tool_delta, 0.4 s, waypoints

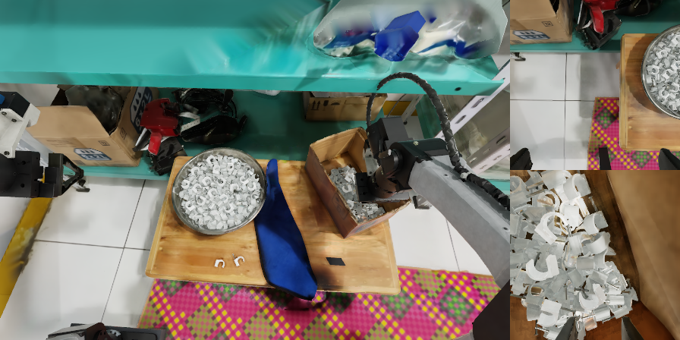R 265 611 246, 11 98 14, 99 -11 0, 35. L -359 392 206, 4 89 46, 100 -1 -7, 93. Camera 686, -3 89 46, 100 3 0

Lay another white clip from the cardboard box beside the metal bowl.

R501494531497492499500 L500500500500500500501
